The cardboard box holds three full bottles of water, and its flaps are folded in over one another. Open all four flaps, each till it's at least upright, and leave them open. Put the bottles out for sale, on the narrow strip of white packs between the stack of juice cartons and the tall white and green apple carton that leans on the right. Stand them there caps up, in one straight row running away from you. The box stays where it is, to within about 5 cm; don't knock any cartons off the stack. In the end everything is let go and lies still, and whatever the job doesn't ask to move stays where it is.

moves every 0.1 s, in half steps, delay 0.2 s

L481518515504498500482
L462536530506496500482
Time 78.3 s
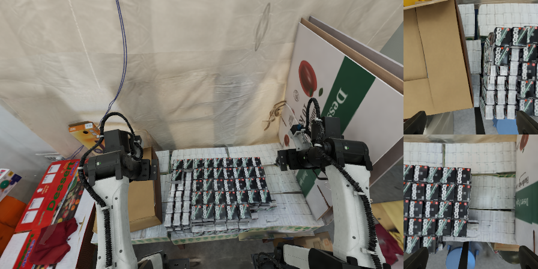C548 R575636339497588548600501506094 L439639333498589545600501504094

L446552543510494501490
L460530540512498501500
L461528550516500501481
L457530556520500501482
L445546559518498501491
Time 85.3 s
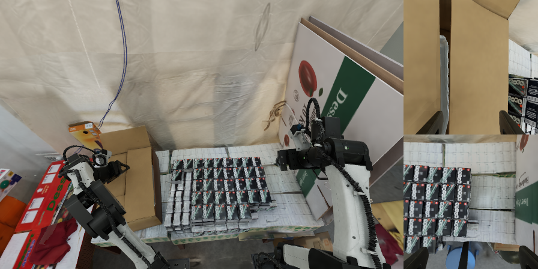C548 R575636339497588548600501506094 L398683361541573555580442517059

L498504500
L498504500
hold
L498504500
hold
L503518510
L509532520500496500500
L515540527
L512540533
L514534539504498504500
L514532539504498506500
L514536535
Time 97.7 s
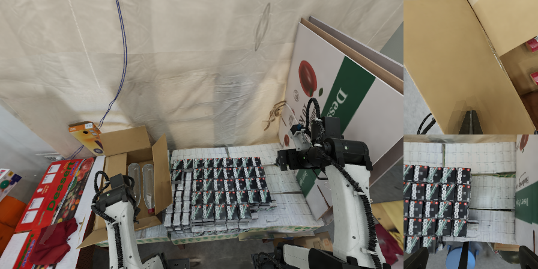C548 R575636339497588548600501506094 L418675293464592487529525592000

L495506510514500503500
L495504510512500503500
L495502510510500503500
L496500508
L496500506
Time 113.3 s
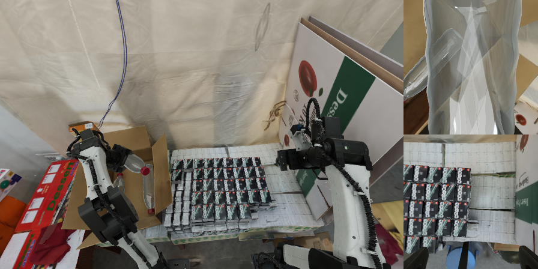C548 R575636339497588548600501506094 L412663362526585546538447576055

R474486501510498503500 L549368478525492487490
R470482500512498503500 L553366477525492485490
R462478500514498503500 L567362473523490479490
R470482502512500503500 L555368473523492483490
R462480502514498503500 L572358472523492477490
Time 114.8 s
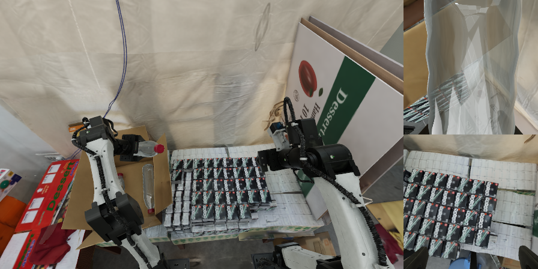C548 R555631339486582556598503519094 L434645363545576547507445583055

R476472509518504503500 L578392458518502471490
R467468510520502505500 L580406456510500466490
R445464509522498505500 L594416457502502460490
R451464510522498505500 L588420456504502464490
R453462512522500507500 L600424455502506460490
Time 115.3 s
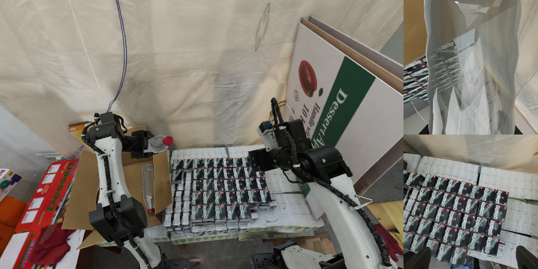C548 R545629340482578559597503525089 L447640363555570545497447585055

R453460516524500507500 L598426455500504458490
R453460514524500507500 L588424458504504462490
R447458515524498507500 L592426463504504460490
R445456519524500509500 L592430465504504458490
R449460521522500509500 L582428466506504460490
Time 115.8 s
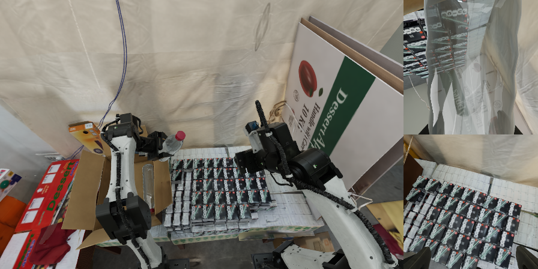C548 R532625339475572564594502534089 L465643361569565532490465593055

R443456523524500509494 L582434466502506458490
R441452525526500509494 L582436468500506456490
R445450523524500509500 L572438470502506460490
R445446523525500511500 L574444470498506460490
R447446523523500511500 L567444473498506458490
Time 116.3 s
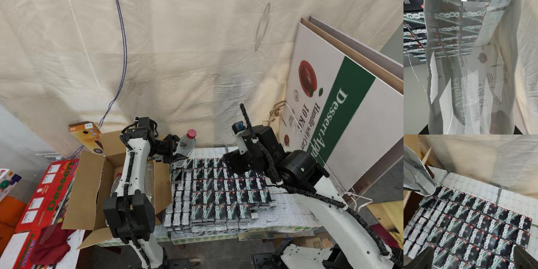C548 R522623339470568567592501540083 L478648360577559524487478597055

R445448521523500513500 L561448475496506458490
R461454520519502511500 L543438476502504464490
R469458518517504511500 L535436480504504466490
R471456519517504511500 L529440481504504468490
R469456516517502511500 L529446479502504468490
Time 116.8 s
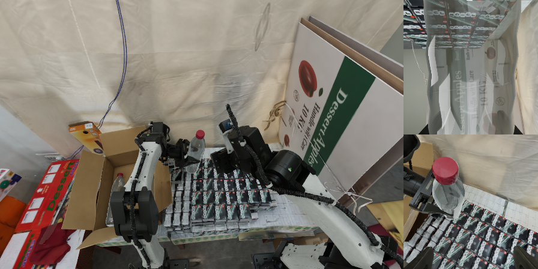C548 R511619340465562571589499545083 L490654359584552515487493599055

R471460517515502511500 L529448479502506470490
R477462515515502511500 L525448479502506470490
R479462515513502511500 L523446481503506472490
R479462515514502509500 L521448481503506472490
R477464513514502509500 L521450481503506472490
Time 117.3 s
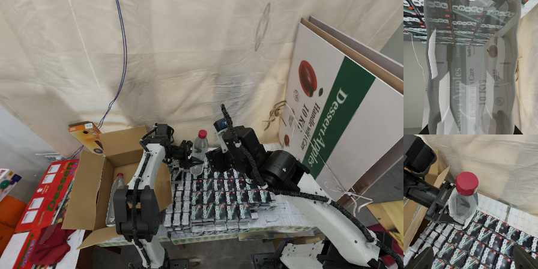C548 R507617341463558572589499547083 L494656359587548513486500599055

R477466513514502509500 L519450481501506472490
R483466513514502509500 L515444483503506472490
R489468513512504507500 L509440482507506474490
R491470514512504507500 L507436482509506476490
R493472512510504507500 L507436480509506476490
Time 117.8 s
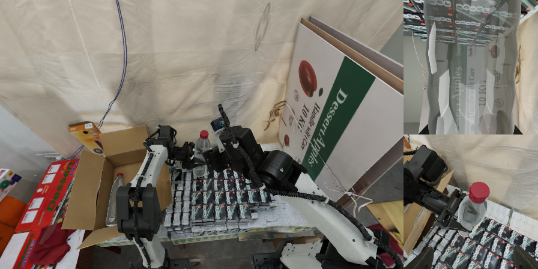C548 R504616341461556573588499548083 L497658359588546511486504599055

R493472512510504507500 L507436480509506476490
R493472512510504507500 L507436480509506476490
R493476510508502506500 L505438480509506478490
R496484506506502504500 L505442480509504480490
R498492504 L505448482509504484490
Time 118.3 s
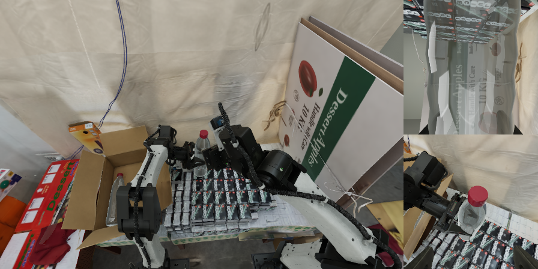C548 R503614342461553575588499547083 L497657359590543510487505599055

L503456486509502488490
L500468492506502492490
L498486498
L496502504
L496506506
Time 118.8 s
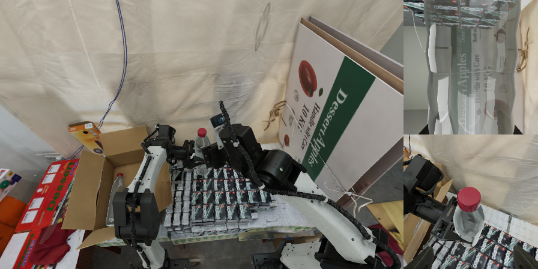C548 R503612343461551576589499546083 L499650356593536509490501599055

L496506506
L496506506
L498506504
L498506504
L500506504
L500506504
L500506504
L500506504
R485508523 L500506504
R468514546 L500506504
R457518564 L500506502
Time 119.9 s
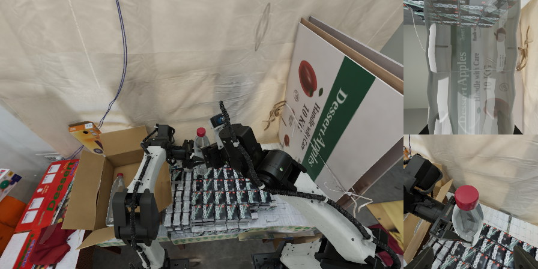C548 R503612343461551576589499546083 L498650356593535510489501599055

R454520570 L500506502
R467508556 L500506502
R476494541504496504500 L500504502
R482488531504496504500
R484488529504496504500
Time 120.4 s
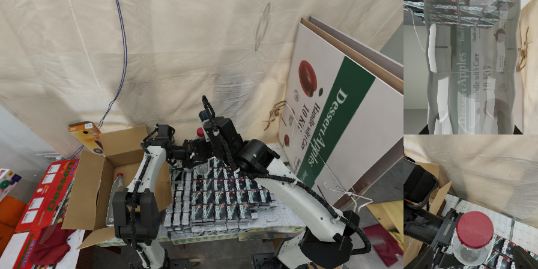C548 R495617353463553576589499545083 L498650356593536510489501599055

R489494523
R493502516
R496502508500496500460
R498498506500496500460
R498498506500496500460
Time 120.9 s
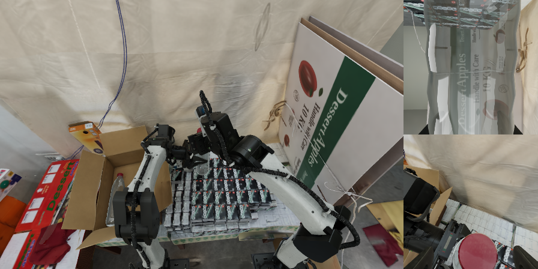C548 R493616358462552577589499545083 L498650356593536510489502599055

R498500504500496500460
R496502500500496500466
R496502502500496500470
R496502502500496500470
R496502500500496500470
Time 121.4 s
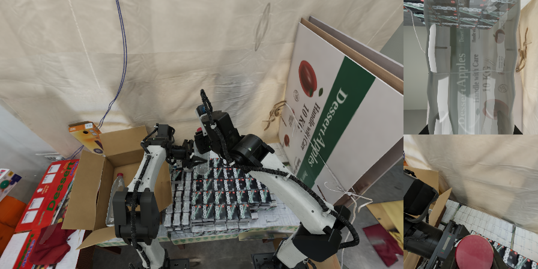C548 R493616358462551577589499545031 L498650356593536510489502599055

hold
hold
L502500498500500498540
L502500498500500498540
L500502498500500500532
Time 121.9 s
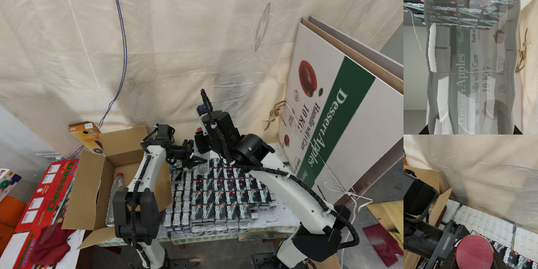C548 R493616358461552576589500546031 L498650356593536510489502599058

R506474502508504508490 L494518500496496508500
R510442505515508515490 L492524500495496512500
R510430507519508517490 L494524500495496512500
R510432507517508517490 L494524500495496512500
R510434505517508515490 L466510496495496510500
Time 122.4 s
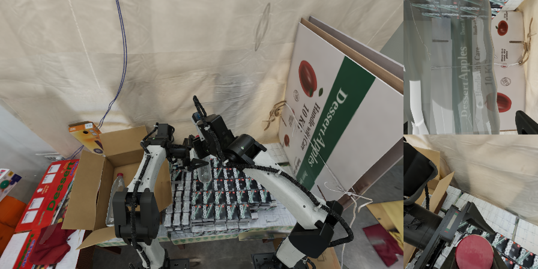C548 R491625357462561570587497550031 L499647356595531509491500600093

R510440503515508515490 L440496493498496508500
R510446499513506513490 L424482490500498506500
R538458504509514511490 L428486490506496508486
R561476513506520506490 L443500487505498510486
R563496517502522502490 L463516488501500510492
